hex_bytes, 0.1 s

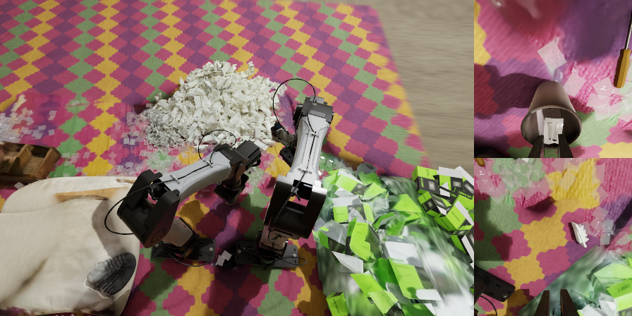R 195 734 407, 0 100 -1, 80 1 60, 11. L 3 836 349, 4 100 2, 57 -4 82, 14. Camera 907, 2 86 51, 100 -2 0

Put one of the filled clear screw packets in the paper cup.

800800800800800800E1F8057F58238308077FDE78
